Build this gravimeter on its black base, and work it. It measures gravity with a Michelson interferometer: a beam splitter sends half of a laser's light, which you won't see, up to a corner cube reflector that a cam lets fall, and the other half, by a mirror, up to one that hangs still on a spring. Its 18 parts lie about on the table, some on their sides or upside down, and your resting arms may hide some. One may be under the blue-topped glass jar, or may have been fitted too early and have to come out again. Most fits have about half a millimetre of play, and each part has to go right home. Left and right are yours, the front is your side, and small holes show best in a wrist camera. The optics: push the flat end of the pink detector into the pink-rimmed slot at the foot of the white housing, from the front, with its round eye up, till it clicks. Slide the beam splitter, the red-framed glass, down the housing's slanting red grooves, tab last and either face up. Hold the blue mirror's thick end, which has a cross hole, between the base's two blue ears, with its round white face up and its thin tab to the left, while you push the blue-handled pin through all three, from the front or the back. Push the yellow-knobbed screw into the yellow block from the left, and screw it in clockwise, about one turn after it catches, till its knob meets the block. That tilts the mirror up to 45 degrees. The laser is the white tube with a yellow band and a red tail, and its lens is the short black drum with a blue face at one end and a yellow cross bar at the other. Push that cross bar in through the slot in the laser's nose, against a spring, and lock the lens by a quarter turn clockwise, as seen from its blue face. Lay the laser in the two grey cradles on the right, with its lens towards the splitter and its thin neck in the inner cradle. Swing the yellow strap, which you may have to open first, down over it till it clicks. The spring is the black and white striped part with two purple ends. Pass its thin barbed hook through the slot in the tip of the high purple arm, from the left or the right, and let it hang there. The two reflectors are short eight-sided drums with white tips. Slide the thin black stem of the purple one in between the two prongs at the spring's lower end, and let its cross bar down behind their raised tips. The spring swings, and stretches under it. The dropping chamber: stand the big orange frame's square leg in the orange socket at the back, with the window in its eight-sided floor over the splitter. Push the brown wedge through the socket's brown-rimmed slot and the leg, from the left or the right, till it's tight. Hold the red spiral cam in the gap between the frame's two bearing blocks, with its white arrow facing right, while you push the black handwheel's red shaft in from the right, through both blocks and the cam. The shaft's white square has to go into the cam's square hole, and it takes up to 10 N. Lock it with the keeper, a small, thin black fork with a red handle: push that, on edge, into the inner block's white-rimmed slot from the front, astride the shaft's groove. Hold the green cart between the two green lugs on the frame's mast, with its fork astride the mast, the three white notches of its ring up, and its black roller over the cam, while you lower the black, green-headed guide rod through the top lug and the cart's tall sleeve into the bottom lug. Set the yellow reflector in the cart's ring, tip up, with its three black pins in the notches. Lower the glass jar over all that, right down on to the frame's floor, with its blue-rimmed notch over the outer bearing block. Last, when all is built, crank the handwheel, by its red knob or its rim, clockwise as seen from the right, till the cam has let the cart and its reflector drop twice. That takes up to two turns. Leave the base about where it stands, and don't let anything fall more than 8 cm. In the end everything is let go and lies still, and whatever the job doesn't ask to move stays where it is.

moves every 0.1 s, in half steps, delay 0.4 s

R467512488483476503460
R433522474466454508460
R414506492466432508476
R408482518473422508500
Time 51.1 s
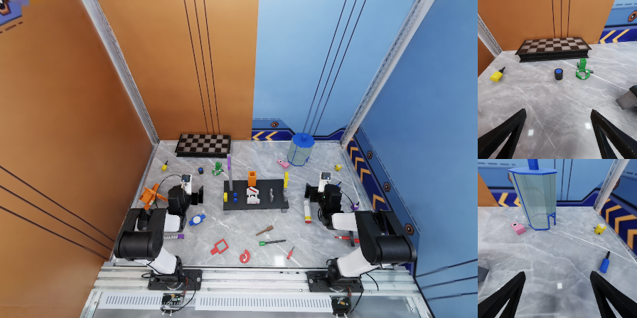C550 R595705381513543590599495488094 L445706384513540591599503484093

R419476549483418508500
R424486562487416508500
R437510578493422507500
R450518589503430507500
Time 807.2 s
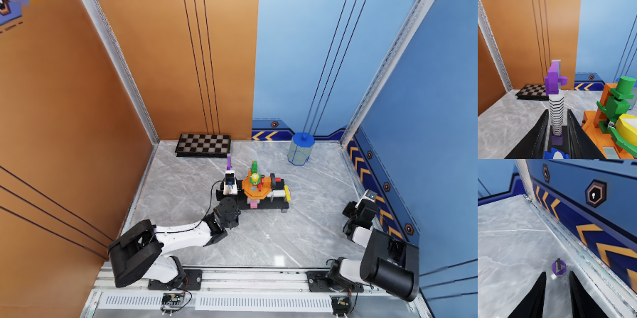C550 R636708356552550569580501440033 L492661368499498600600504501027

R511500512 L493488464502498494500
R508502510 L486482467503496492500
R506508506 L485482468503496492500
R506510506 L487486472502494494500
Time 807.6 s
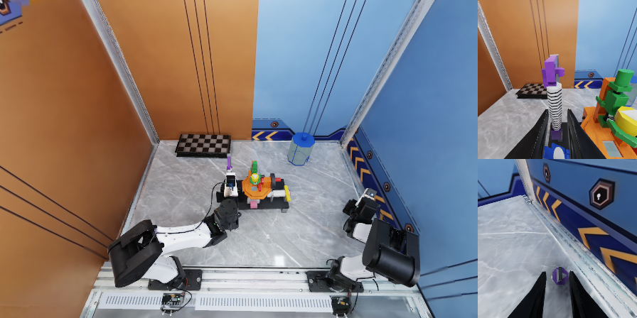C550 R637710359551550570580501440033 L493663366500499600600506500028

R506508506 L487490477502494494500
R506506506 L487490477501494496500
R507510507 L485490483503494495500
R509514508496498499500 L486486488503494495500
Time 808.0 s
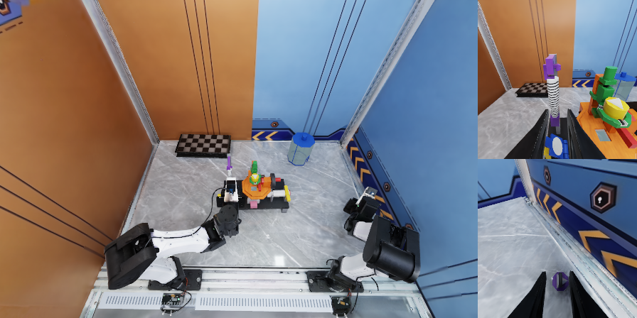C550 R638710360551549570581501441033 L493662361502499600600505498028

R508514506 L487486494502496494500
R507508504 L490486493503496492500
R504506501 L492486494503496492500
R503508499 L492484494503496492500
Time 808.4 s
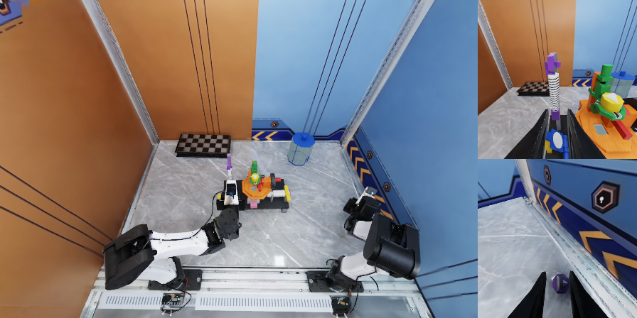C550 R639710361551549570581501441033 L493663359501499600600506499028

R503510499 L492486494503498492500
R503510499 L495488497502498494500
R502508501 L497492498
hold
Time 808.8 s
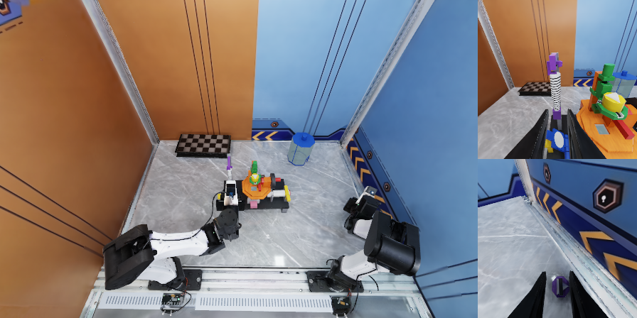C550 R639711362551550570581501441033 L492663358500499600600506500028

hold
hold
hold
hold
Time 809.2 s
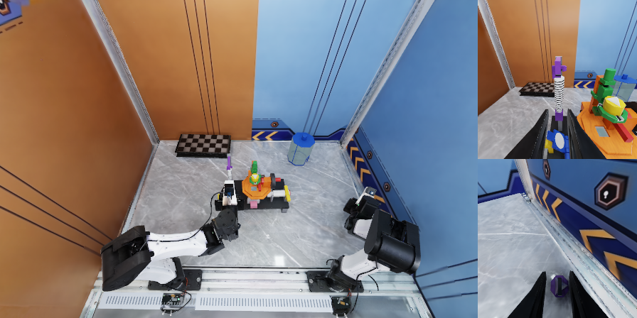C550 R640712361551551570581500441033 L491661358499498600600503501028

hold
R500500500500500500467
R500500500500500500467
R500500500500500500488
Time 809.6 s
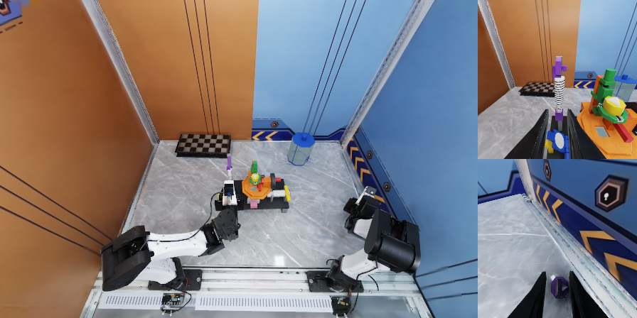C550 R640712362551550570581499442033 L491661358499498600600503502028

R498504496
R499502497
hold
hold
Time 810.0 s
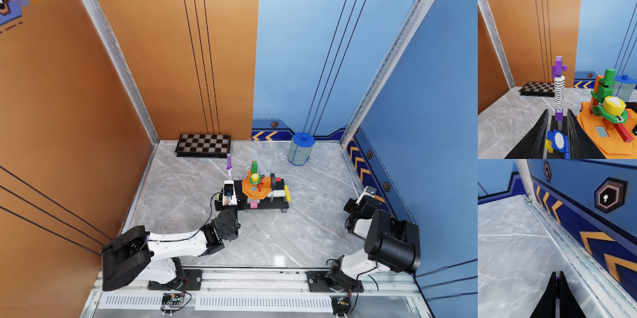C550 R640711362551550570581499442005 L491661358499498600600503501028

R499502497
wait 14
R499474497 L533500498499512512500
R499448497 L567502494499526526500
R476438503499488504496 L604502488498538535516
R457440514501476510497 L628512485499546545516
R427458518503460514497 L640518481498548549509
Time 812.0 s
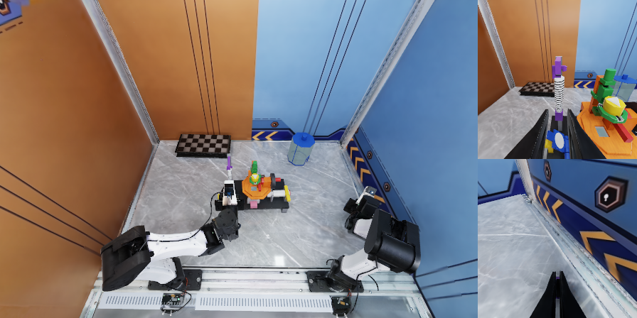C550 R640712362550550570581500442005 L492661358499498600600503501028

R406470518505450518497 L645520477498550549500
R390458520513444516497 L646520473500552550500
R378440524522440515497 L645522468500552550500
R368428524525436512497 L636526466501550549500
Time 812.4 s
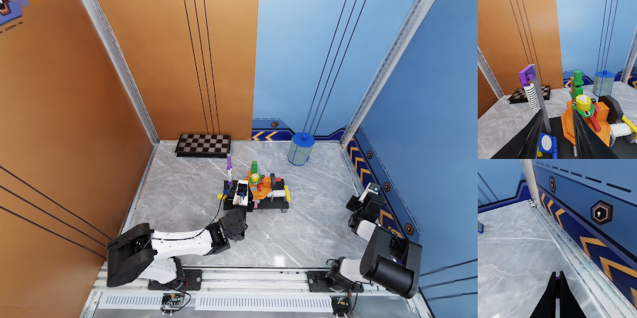C550 R637702361546551573584501446005 L506658356515498599598514485043

R366428520525436512497 L630526465502546547500
R366430513525436512496 L608522472501538537500
R368426510527436511496 L591516477503530528500
R370420504528436509496 L557518488501518520500
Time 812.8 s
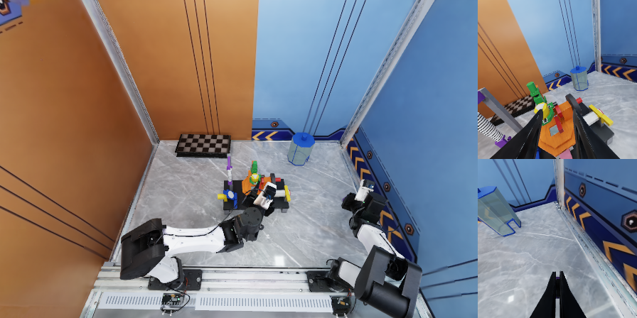C550 R623694363524547585594510468005 L527657352539503592587532462044

R370414499529436510496 L533522494500512514500
R370408492530436508496 L517526497499506512500
R374400487532436507496 L513526499499504509500
R375392481533436508496 L510522499500504507500
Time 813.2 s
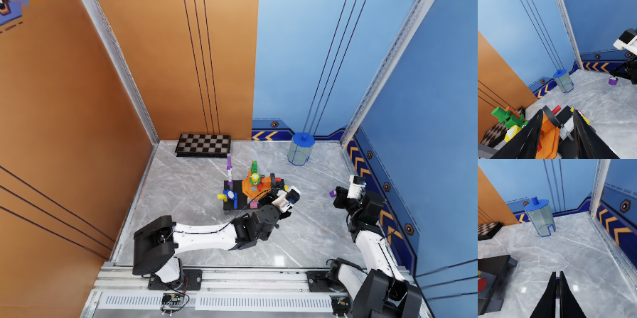C550 R604684364495536593598517498005 L543655347554508584574544449044

R376390477533436508496 L512520501501504506500
R378394470532436507496 L509518501
R380392467534436506496 L506512502
R388394466533438505496
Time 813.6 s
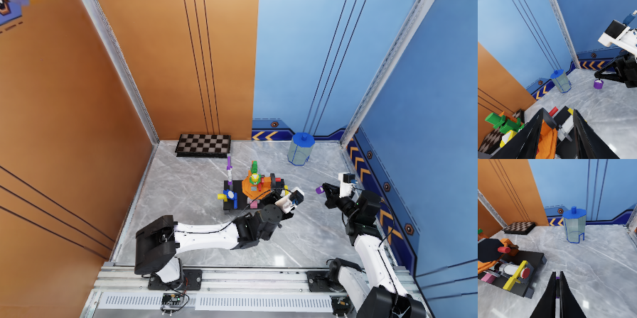C550 R586674362466525591594519530005 L545656347555510583571547447044

R394398467533440505496
R410416476525448505496 L497498501
R422434483519456503496
R449454490512472503496
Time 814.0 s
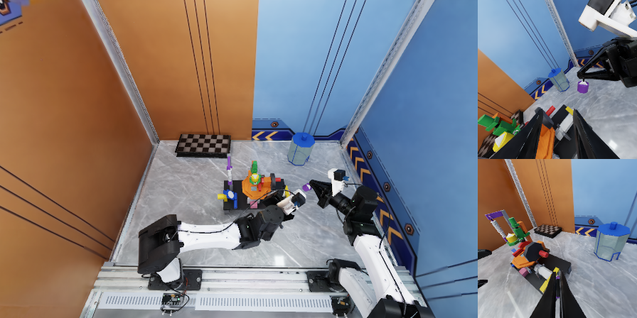C550 R568662358439513578579517559005 L546659346557512582568549446044

R470462494511484502496 L497504501
R485468497511492502496 L497504501
R488472499509494501496 L497506501
R488472499509494501496 L497506501
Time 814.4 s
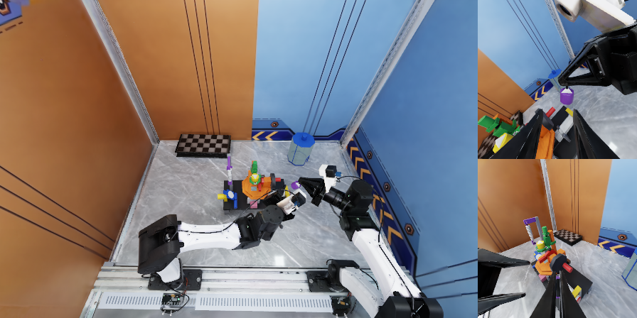C550 R555654355422506562562513577005 L546658346557510582569548446044

R488472499508494503496 L497504501
R491476499508494503496
R496486499506496502496
R498494499
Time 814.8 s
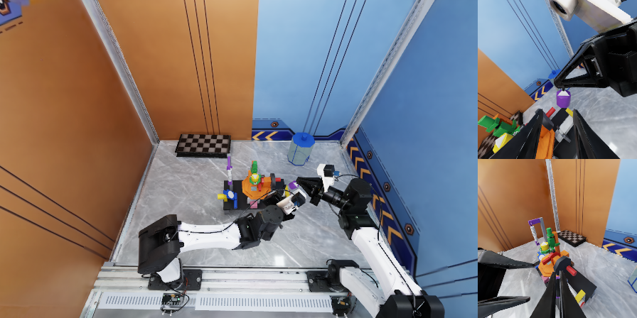C550 R554653355420505560560512579005 L546658346557510582569548446044

hold
hold
hold
hold
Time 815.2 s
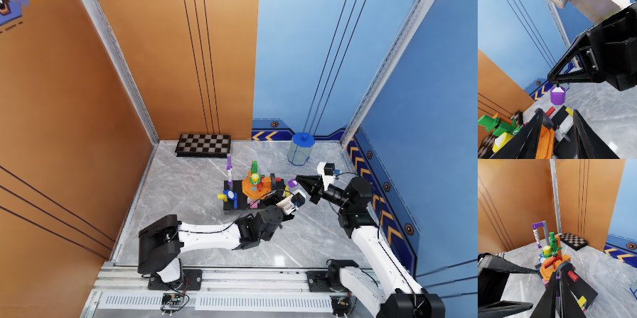C550 R553650355418502558558509581005 L546659346557511582569548446044

hold
L510500517500498500512
L518502531502498501512
L524500536502500501507
L524496540
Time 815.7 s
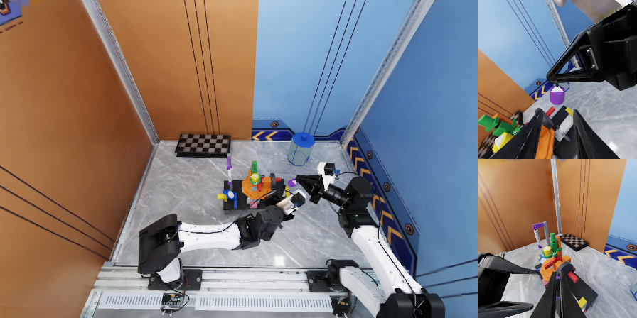C550 R553649354418502557557509582005 L546659346557511582569548446044

L523486535502498497500
L521482529
L518484524
L515488524
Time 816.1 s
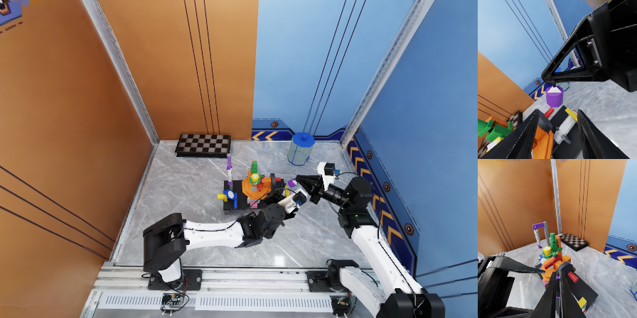C550 R553649354418502557557509582005 L548661349556512582568550446055

L515488524
L517488526
L515488524503498499500
L511490519
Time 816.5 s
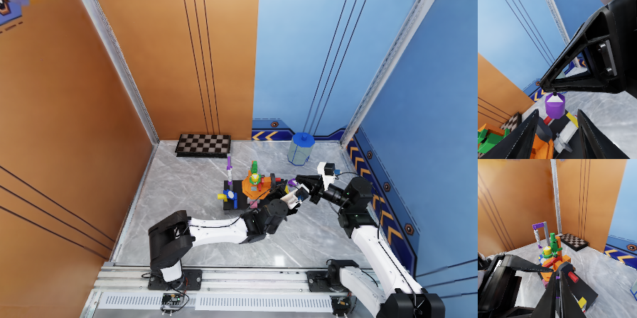C550 R553649354418502557557509582005 L550661353556512582569549446056

L509492516
L505492513
L505492513
L505490513
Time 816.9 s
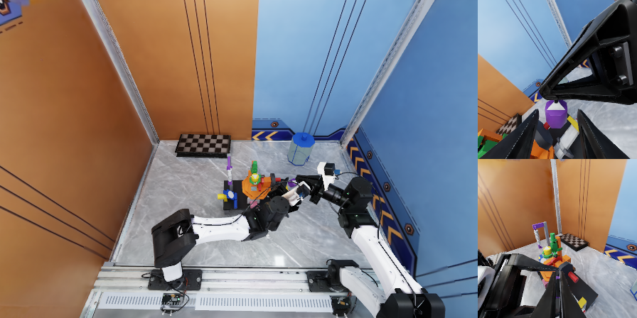C550 R553649354418502557557509582005 L552660355555511582569549447056

L507492512
L504494508
L502498504
hold
hold
